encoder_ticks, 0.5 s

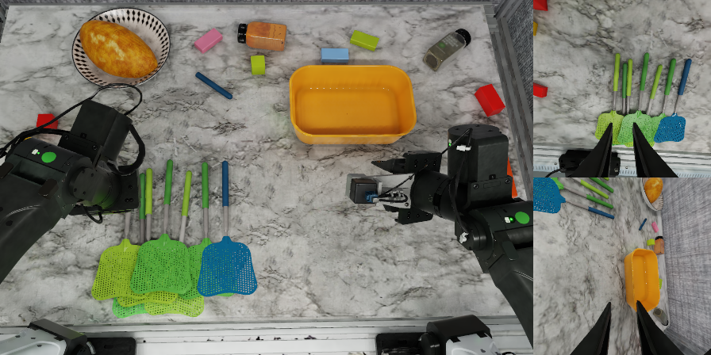R joints 8 57 46 -38 -23 -78, 266 -196 183, 53 47 -71, 82 -6 57, 31. L joints -21 77 61 -62 -5 -27, 249 222 138, 22 1 -98, 10 -100 1, 25. Camera 6 -4 850, 36 -2 -93, -2 -100 2
2142,2700,2566,1620,1784,1158,31,1806,2928,2743,1340,1991,1745,25

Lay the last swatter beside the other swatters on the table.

2142,2700,2566,1620,1784,1158,32,1996,2898,2799,1268,2019,1925,26
